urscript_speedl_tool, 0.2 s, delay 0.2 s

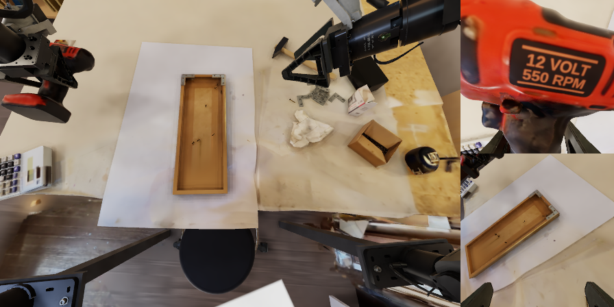R 135 257 264, -73 66 17, 47 31 83, 92. L -363 321 255, 2 100 6, 100 -2 7, 56. Camera 414, 3 96 29, 100 -4 0

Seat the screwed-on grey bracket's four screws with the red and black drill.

speedl(in_tool([0.000, 0.000, 0.000, 0.00, 0.00, 0.00]), a=5) # right
rq_move(0) # right
speedl(in_tool([0.002, 0.001, 0.077, -0.01, 0.03, -0.01]), a=5) # left
rq_move(213) # left
